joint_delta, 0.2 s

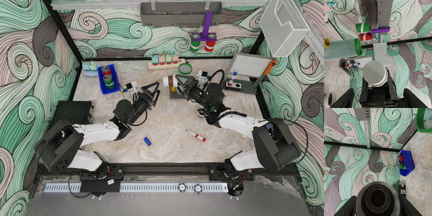R joints 27 81 36 46 -20 84, 348 -57 258, 67 74 2, 10 -6 -99, 59. L joints -42 79 27 60 -1 -83, 307 37 256, 75 -65 13, -17 0 99, 69. Camera -157 2 876, 51 2 -86, 0 -100 -2

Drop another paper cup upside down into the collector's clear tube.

R519513498542541530497 L500500500500500500501
